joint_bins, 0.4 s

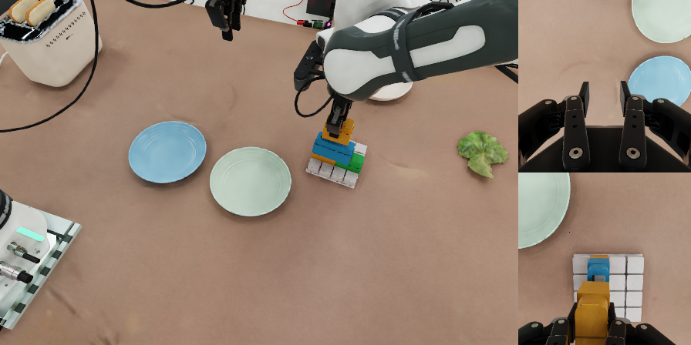R joints 43 21 4 -111 -6 131 -33, 430 -86 144, 2 -4 -100, 99 -12 2, 32. L joints 2 9 -39 -108 5 115 56, 480 177 304, 0 0 -100, -100 9 0, 37. Camera -98 -70 719, 52 17 -84, 31 -95 0

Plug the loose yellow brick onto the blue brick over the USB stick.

130 128 126 128 130 128 127 1 128 128 128 128 128 128 128 104
